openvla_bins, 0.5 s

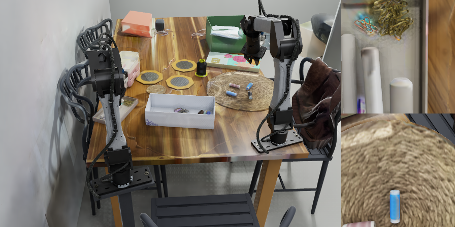R 391 -240 1547, 24 53 81, 84 32 -45, 29. L -226 -45 1405, 14 53 84, 92 25 -31, 15. Camera 873, -1 -80 -60

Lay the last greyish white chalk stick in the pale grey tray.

128 128 128 128 128 128 82 126 130 129 127 128 128 27
